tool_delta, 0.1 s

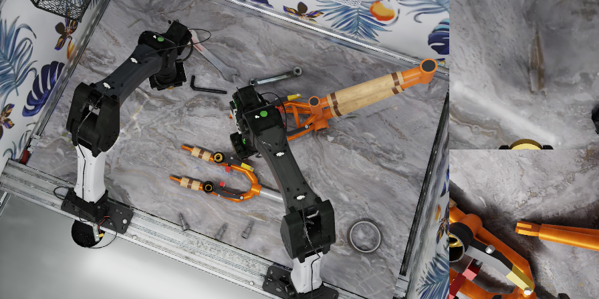R 67 1066 276, -7 100 0, 92 7 38, 40. L -159 1128 487, -3 100 5, 97 2 24, 24. Camera 1181, 0 97 25, 100 0 0

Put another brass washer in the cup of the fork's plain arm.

R500494498502500498501 L473509470491505499496
